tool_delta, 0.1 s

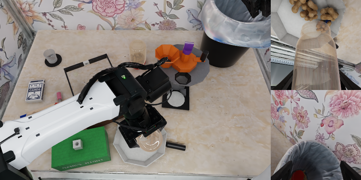R 350 340 551, -38 23 90, 77 -46 44, 88. L 24 554 167, 26 95 -18, 84 -14 52, 71. Camera 710, -2 86 51, 100 2 0

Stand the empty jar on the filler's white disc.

R496466484506484517501 L504512492483515507459
